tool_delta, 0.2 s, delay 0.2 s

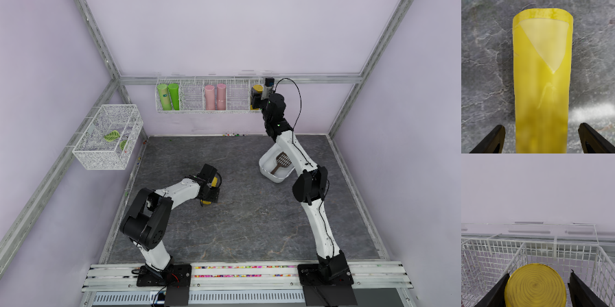R 131 516 801, -22 -14 96, 97 5 23, 54. L -108 868 445, 6 95 32, 98 1 -19, 76. Camera 896, 0 78 63, 100 0 0

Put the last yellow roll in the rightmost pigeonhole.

R486502503500497500501 L499500501499500500501
